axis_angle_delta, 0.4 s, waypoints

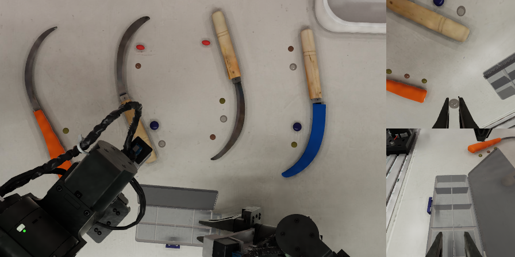R 142 -45 33, 9 88 -46, 100 -9 3, 25. L 218 119 80, 11 -9 -99, -68 -73 -1, 12. Camera 277 0 676, 7 -3 -100, 0 -100 4

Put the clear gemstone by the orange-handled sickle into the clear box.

right position: -0.1 -0.2 -0.2; rotation: -0.78 0.57 -0.25 0.9; gripper: 2.4
left position: -4.5 -3.0 0.5; rotation: -0.20 -0.35 0.92 15.7; gripper: 0.5
